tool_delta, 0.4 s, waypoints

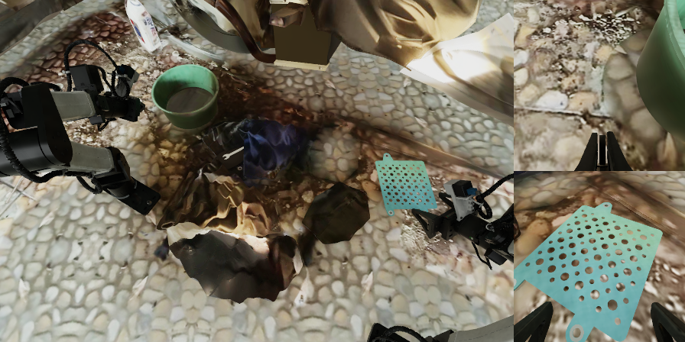R 452 705 270, -40 53 74, 88 1 47, 94. L -374 664 586, 25 71 65, 94 -1 -34, 9. Camera 718, -1 88 47, 100 2 0

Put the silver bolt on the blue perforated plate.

R490490502503503498499 L500500500500500500497
